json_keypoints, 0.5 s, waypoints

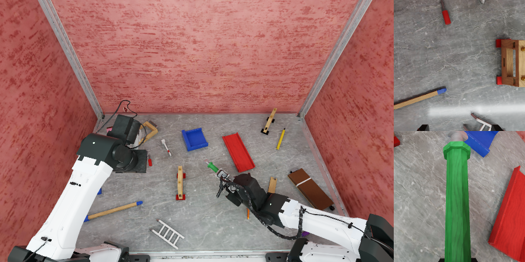R 267 -94 121, 73 29 -62, 63 -64 44, 18. L 261 239 267, 37 -5 -93, -3 -100 4, 46. Camera -101 51 885, 63 -2 -77, -1 -100 1
{"right": {"points": [179.0, -128.8, 195.3, 254.7, -81.7, 112.7, 278.9, -106.3, 129.8]}, "left": {"points": [216.3, 244.4, 378.7, 259.8, 205.7, 268.6, 261.6, 272.1, 266.0]}}

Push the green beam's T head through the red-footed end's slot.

{"right": {"points": [205.9, -123.1, 192.7, 285.5, -70.3, 119.4, 299.4, -79.3, 130.7]}, "left": {"points": [244.8, 191.7, 328.5, 290.1, 155.2, 218.4, 289.3, 221.6, 216.2]}}
